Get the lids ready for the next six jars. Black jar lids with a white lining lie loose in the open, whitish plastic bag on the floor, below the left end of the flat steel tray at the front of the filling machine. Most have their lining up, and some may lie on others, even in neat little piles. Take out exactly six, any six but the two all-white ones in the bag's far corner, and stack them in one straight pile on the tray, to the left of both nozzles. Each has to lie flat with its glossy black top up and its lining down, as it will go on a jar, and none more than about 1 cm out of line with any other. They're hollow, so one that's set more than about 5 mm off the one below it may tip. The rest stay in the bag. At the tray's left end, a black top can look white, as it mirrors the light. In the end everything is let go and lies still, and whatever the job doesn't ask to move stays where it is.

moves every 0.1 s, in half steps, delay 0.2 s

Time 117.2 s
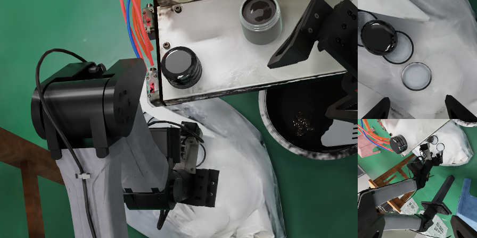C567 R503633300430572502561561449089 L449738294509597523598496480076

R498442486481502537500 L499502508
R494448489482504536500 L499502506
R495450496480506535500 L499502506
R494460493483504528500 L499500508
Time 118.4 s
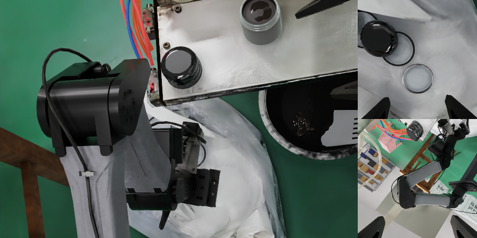C567 R506621303412547502530560426089 L448739295507597524598498480076

R494478495497500516500
R495482491499498513500
R496484489499498513500
R496484489499498513500
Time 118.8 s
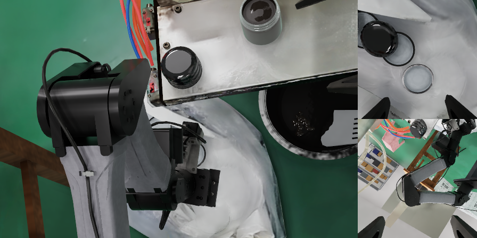C567 R506619305410544503527559424089 L448739295507597524598498480076

R494484489499498513500
R496488489500498509500
R498494490501498507500
R499500493
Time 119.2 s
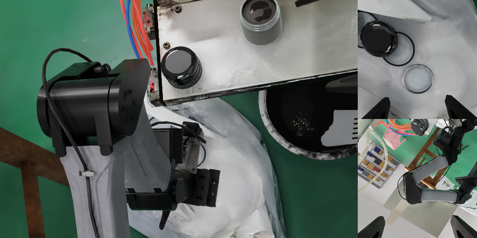C567 R505618304409542503525560424089 L448739295507597524598498480076

R499504497
hold
hold
hold
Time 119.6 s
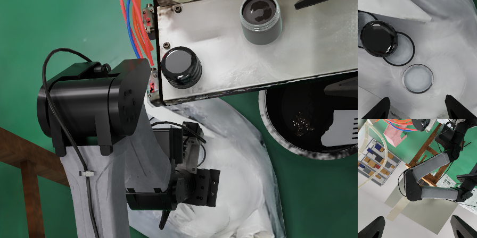C567 R505617303408539502524561424089 L448739295507597524598498480076

hold
L500506500
L502512501
L503526503
L504534506
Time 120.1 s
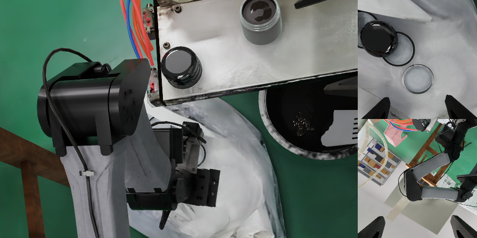C567 R505617303408539502524561424089 L448739295507597524598498480076

L502538510500500500500
L504532511
L504526511
L504516506
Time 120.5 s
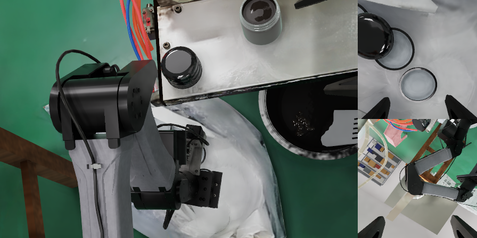C567 R505617303408539502524561424089 L449746296507597523598497480076

L505514504
L505514504
L504516506
L505512504
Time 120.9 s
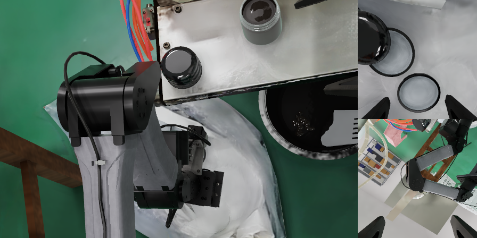C567 R505617303408539502524561424089 L449749296507597523598497480076

L503510503
L505510504
L505506504
L504502502
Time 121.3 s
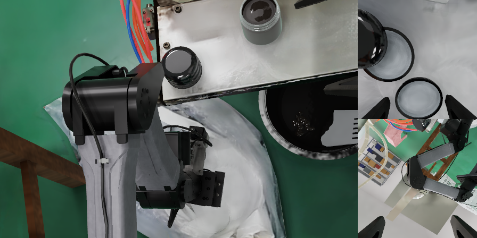C567 R505617303408539502524561424089 L449751297507597523598497480076

hold
hold
L502500501500500500494
L502500501500500500494
L502500501500500500488
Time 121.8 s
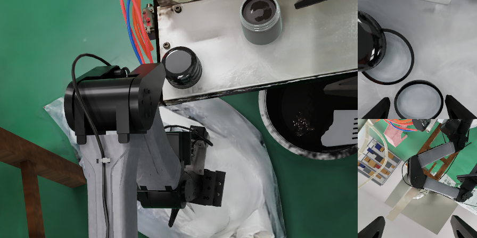C567 R505617303408539502524561424089 L449752297507597523598497480074

L502500501500500500488
L502500501500500500488
L500500500500500500488
L500500500500500500488
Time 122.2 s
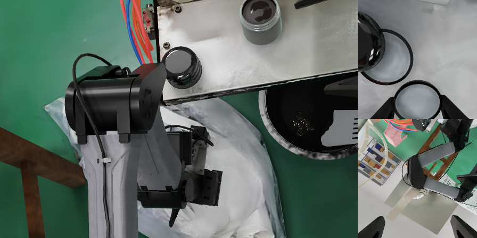C567 R505617303408539502524561424089 L449752297507597523598497480060

L500500500500500500494
L500500500500500500494
L500494500500500500494
L500486500500500500504
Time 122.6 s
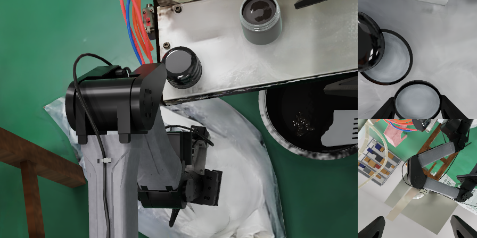C567 R505617303408539502524561424089 L449752297507597523598497480060

L499464497
L498442499503500499500
L503408497510504487500
L508386501517508477500
L521370498525512465500
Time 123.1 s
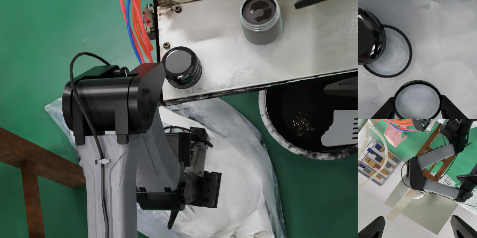C567 R505617303408539502524561424089 L449748295507597523598497480060

L530360496529514456500
L546354495533518451500
L559350496536520448500
L564348498537522447500
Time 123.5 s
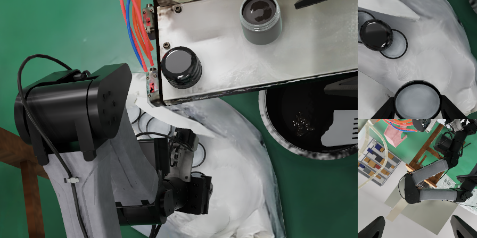C567 R505617303408539502524561424089 L451728290522593530596484478060

L567348497535522446500
L566348504534522445500
L569350498528522443500
L568354496520520441500
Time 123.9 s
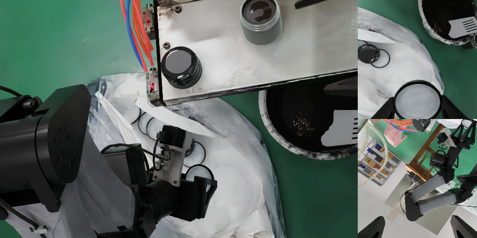C567 R505617303408539502524561424089 L458706291544579544589469467060

L566356495514520440500
L562360499510518439500
L557360504506516439500
L552358517505514441500
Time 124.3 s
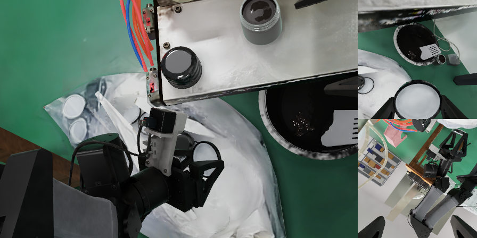C567 R505617303408539502524561424089 L465687295561562550579458455060

L549348529507514442500
L551342528508514444500
L554340522507512446500
L558336513508512449500
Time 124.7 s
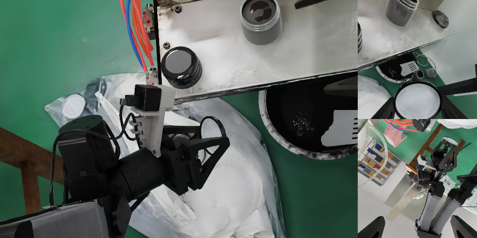C567 R505617303408539502524561424089 L471668300575543550566443451060

L558330513513510451500
L560324507515508452500
L542362504516506465500
L542360499517504468500
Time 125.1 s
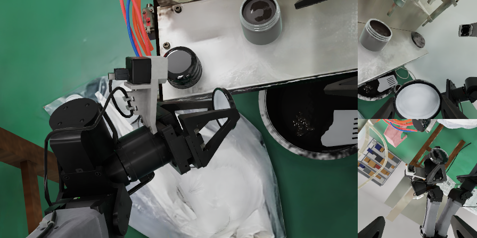C567 R505617303408539502524561424089 L481647302584523549548427451060

L546356495517498466500
L562340489519496463500
L559352491520490461500
L547374499518482460500
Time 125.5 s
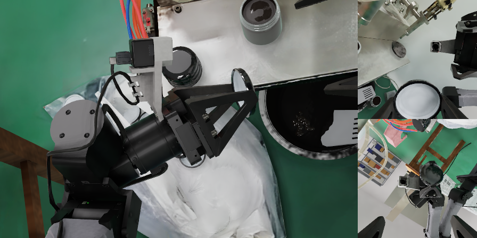C567 R505617303408539502524561424089 L490632300588509546535421449060

L526410510516482470500
L513430515516484479500
L503448517516486485500
L501456513516490490500
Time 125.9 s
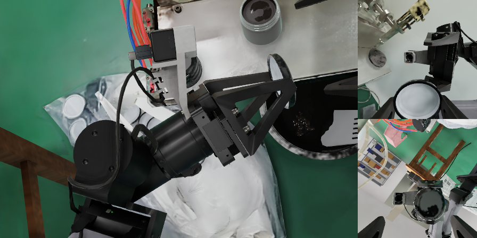C567 R505617303408539502524561424089 L498622299587497549526418449060

L499458508517494492500
L496454505519494493500
L497456503518496495500
L497458501518498495500
